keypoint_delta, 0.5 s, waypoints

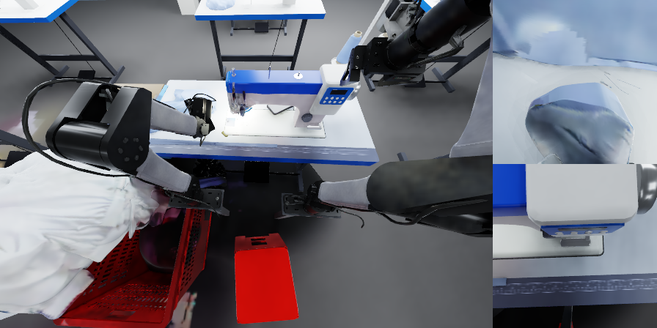R 291 243 338, 5 89 46, 100 0 -10, 92. L -236 523 435, -36 69 62, 87 1 49, 59. Camera 561, -3 91 41, 100 3 0

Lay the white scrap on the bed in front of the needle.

R500500500 L532504466574475509564479571
